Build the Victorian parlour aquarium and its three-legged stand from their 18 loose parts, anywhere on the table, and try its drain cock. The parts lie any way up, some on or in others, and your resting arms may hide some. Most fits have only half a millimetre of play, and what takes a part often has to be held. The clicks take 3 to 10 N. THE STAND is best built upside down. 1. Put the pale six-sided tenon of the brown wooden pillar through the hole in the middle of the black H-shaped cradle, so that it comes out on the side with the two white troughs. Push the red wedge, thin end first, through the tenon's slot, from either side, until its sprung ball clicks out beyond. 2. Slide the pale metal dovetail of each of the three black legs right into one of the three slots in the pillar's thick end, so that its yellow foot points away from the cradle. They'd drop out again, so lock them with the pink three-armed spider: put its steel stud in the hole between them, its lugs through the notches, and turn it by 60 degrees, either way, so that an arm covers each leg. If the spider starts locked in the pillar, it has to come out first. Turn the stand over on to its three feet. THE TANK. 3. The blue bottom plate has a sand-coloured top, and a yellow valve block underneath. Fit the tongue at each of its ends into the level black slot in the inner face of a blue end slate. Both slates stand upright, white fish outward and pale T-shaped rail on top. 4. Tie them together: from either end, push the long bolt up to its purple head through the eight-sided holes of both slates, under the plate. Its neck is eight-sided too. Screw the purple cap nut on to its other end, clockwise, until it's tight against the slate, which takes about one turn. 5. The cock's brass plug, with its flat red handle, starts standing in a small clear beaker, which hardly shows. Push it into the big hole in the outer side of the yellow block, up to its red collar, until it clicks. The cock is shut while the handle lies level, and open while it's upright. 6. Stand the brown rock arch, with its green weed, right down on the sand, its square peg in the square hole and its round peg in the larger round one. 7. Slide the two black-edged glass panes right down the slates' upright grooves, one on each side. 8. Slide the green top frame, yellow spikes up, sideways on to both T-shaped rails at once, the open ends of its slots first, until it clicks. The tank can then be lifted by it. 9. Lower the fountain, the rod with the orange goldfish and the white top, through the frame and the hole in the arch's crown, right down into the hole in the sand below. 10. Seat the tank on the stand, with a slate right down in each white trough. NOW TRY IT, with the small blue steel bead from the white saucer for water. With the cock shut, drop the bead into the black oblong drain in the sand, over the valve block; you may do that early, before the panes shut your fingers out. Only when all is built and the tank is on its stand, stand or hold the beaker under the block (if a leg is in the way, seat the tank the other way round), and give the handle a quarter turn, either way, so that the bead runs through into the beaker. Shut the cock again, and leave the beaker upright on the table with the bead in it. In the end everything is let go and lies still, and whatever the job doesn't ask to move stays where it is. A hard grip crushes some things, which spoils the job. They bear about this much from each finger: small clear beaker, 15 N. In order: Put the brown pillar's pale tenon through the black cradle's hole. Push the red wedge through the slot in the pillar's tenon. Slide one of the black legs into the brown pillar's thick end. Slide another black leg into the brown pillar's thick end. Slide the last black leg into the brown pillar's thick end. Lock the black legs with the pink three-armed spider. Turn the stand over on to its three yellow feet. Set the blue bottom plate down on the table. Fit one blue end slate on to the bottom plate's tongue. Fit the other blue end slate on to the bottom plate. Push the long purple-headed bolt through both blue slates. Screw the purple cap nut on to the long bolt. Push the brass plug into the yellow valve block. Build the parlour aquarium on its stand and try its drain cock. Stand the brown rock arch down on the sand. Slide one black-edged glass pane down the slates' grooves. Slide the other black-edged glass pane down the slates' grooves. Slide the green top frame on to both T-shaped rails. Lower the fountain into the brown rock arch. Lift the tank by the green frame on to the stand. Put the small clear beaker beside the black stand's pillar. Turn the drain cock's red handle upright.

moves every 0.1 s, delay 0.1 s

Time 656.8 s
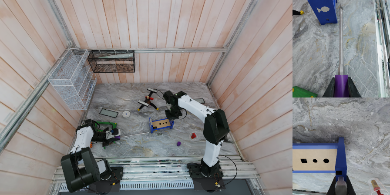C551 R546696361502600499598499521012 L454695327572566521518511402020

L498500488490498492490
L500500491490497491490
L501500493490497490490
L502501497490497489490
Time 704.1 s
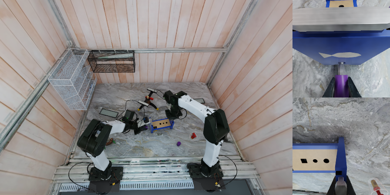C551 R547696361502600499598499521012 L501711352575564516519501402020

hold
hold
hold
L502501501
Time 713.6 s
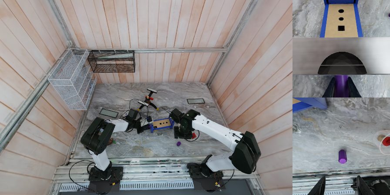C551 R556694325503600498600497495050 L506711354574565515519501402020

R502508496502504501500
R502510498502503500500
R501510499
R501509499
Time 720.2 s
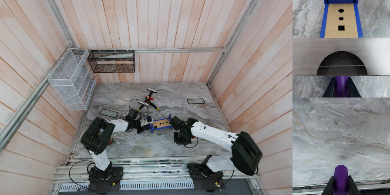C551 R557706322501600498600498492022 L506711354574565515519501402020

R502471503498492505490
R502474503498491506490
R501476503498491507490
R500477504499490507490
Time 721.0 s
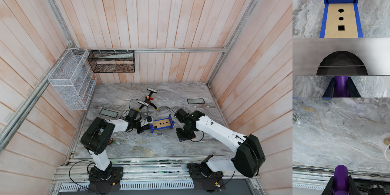C551 R558696325492599492599508508022 L506711354574565515519501402020

R497463508503478518490
R497462508504476520490
R497461507506475520490
R496462506509475520490
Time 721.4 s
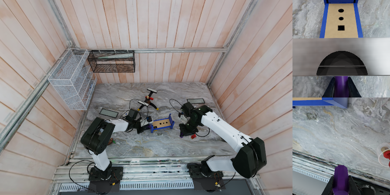C551 R559687329479597490594523525022 L506711354574565515519501402020

R496463505511476520490
R496465505513477520490
R495465507515477520490
R495468507516477520490
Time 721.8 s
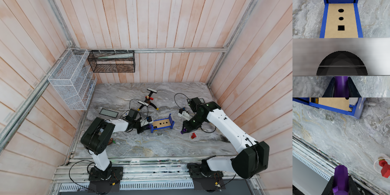C551 R560680332465593492582535545022 L506711354574565515519501402020

R494469508518477520490
R494471508519478520490
R494472508520479520490
R494474509521479520490
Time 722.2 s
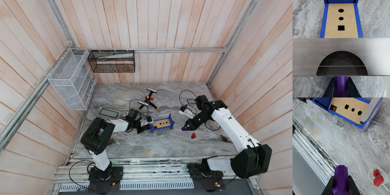C551 R560675335450587496564540566022 L506711354574565515519501402020

R494476510523480520490
R493479511524480519490
R493482510524480519490
R493488510524481518490
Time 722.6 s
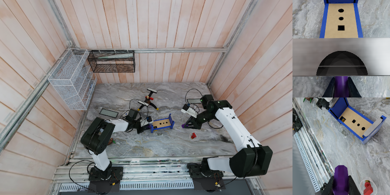C551 R560672338438579501546535582022 L506711354574565515519501402020

R494491510524482518490
R494496511525482518490
R494498513525483518490
R495502514526483517490
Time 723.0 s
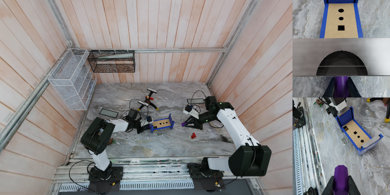C551 R561673340428569505528522593022 L506711354574565515519501402020

R495503515526484517490
R496504515528486516490
R496504515529487516490
R496502514527490515490
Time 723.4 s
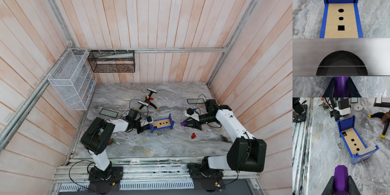C551 R561678344420559508513503599022 L506711354574565515519501402020

R496500514526491514490
R497497512522493512490
R497496511519495511490
R498495509516496510490
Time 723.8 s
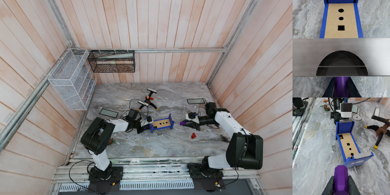C551 R561682346415551513505484599022 L506711354574565515519501402020

R498496508514497509490
R498497507513497509490
R498499507512497509490
R499501507512498509490
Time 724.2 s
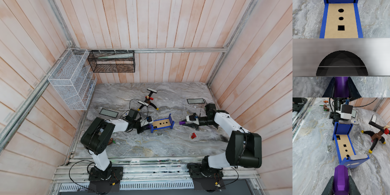C551 R561684348413547515502474596022 L506712354574565515519501402020

R499503507511498509490
R499504506510499508490
R499503506508499507490
R499501505506499507490
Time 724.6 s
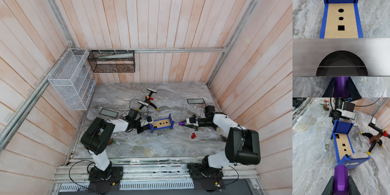C551 R561688349411543517501465594022 L506712354574565515519501402020

R499497505505500507490
R499497503503500506490
R499498502502500506490
R499499502501500506490
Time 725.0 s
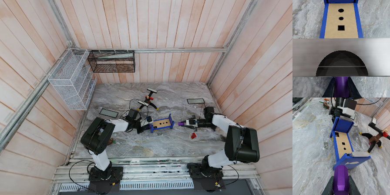C551 R561690349411541517500461592022 L506712354574565515519501402020

R499501502500501506490
R499498501500501506490
R499494501500501506490
R499492502500501506490
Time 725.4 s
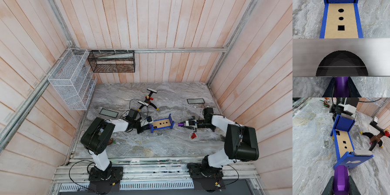C551 R561692349411541517500460592022 L506712354574565515519501402020

R499492501500501506490
R499492501499501506490
R499492501499501506490
R499492501499501506490
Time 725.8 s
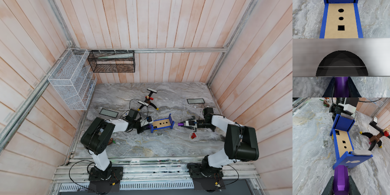C551 R561693350411541518500460591022 L506712354574565515519501402020

R499492501499501506490
R499492500499501506490
R499492500498501506490
R499492500498501506490
R499492500498501506490
R499492500498501506490
R499492500498501506490
R499493500498501506490
R499494500499501504490
R499496500
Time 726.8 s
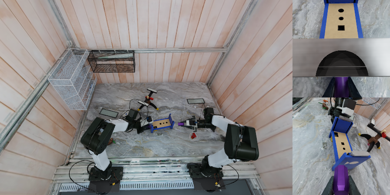C551 R561691350409537518502460592022 L506712354574565515519501402020

R499497500
hold
hold
L500500501501500497490
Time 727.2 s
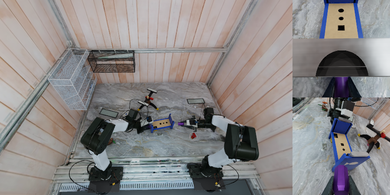C551 R560691350409537518503461592022 L506712354574565515519501402020

L499501501501500494490
L499501500502501491490
L499501499501501490490
L500501500501503489490
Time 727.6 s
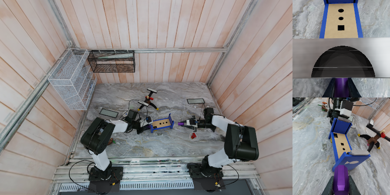C551 R560691350409537518503461592022 L505712354577562516519502402020

L501501501500504489490
L502501503500507490490
L502500504501508491490
L502500505502509492490
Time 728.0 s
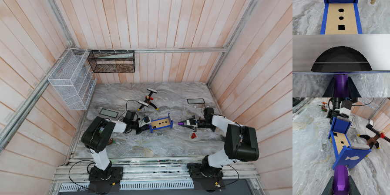C551 R560691350409537519503461592022 L504712354582556513517499401020

L502500506502510492490
L502500507502511492490
L502500507502511492490
L501500507502510493490
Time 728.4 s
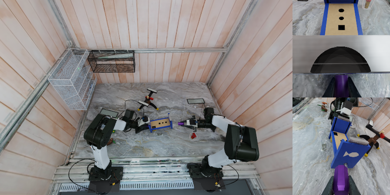C551 R560690350409537519503461592022 L504712355586551508510499401020

L501500505502510493490
L501500505501511493490
L501500505501511492490
L501500505500511492490
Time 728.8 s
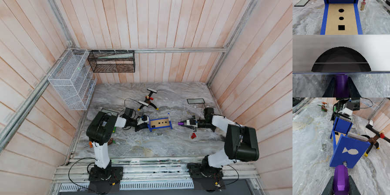C551 R560690350409537519503461592022 L504712357588547501501500400020

L500500503500511491490
L500500502499511491490
L500501502499511491490
L500500501498511491490
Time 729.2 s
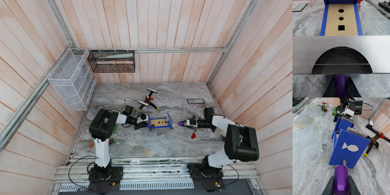C551 R560690350409537519503461592022 L504713359591542494493501400020

L499500501498510491490
L499501500497510491490
L498501500497510491490
L499500498497508492490
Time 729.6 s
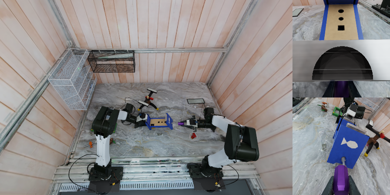C551 R560690350409537519503461592022 L504713362592538486484502401020

L499500496497505494490
L499500493496503495490
L499500494495503495490
L500500494495502495490
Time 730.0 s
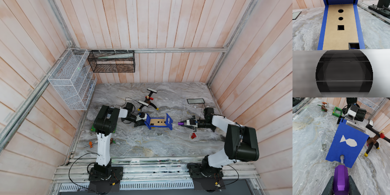C551 R560690350409537519503461592022 L504713362591537484481504402020

L500500494495502495490
L500500494495502495490
L500500494494502495490
L500500494494502495490
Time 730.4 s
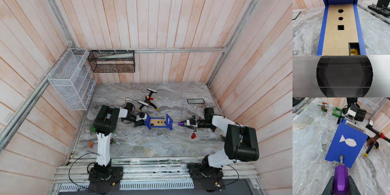C551 R560690350409537519503461592022 L504713362591537484481504402020

L501500494494502495490
L501500494494501495490
L501500495494501495490
L501500495494501495490
L501500495495501495490
L501500495495501495490
L501500495495501495490
L501500495494501495490
L501500495494501495490
L501500495495501495490
L501500495495501495490
L501500495495501495490
L501500495495501495490
L501500495495501495490
L501500495495501495490
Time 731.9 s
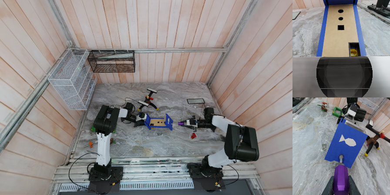C551 R560690350409537519503461592022 L504713362592537484481504402020

L501500495495501496490
L501499495496501497490
L501499496497501498490
L501499496
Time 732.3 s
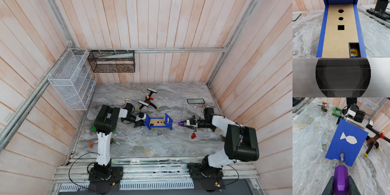C551 R560690350409537519503461592022 L504713362593533483481502402020

L501499496
L501499496
L501499496
L501499497
L501499497
L501499497
R498502502 L501499497
R497504503 L500499497
R495505504 L500499497
R493505504 L500499497
R493505504 L500499497
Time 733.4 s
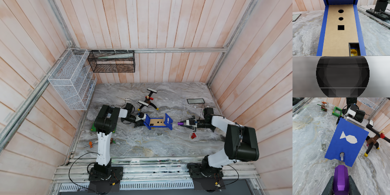C551 R559691350409536519503460592022 L504713362593533482481502402020

R493504505 L500499497
R493503506 L500499497
R493503506 L501499497
R493503506 L501499497
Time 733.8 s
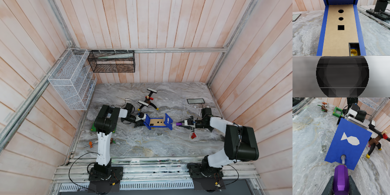C551 R557693350408536518503462592022 L504713361593533482481502402020

R494503506 L500499498
R496502506
R499501506
R501501506
